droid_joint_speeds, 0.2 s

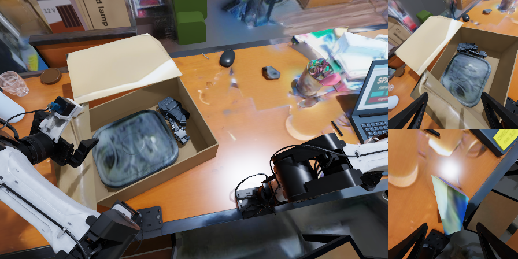R joints -88 74 57 -64 -6 -31, 27 -467 118, 11 -15 -98, -84 -55 -2, 89. L joints 45 69 82 -92 45 90, 217 278 290, 60 -41 -69, -69 -69 -19, 94. Camera -60 32 783, 42 -8 -90, -18 -98 0

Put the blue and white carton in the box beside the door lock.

[0.01, 0.03, -0.31, 0.35, 0.01, 0.01, 0.05, 0.00, 0.00, 0.00, 0.00, 0.00, 0.00, 0.00]
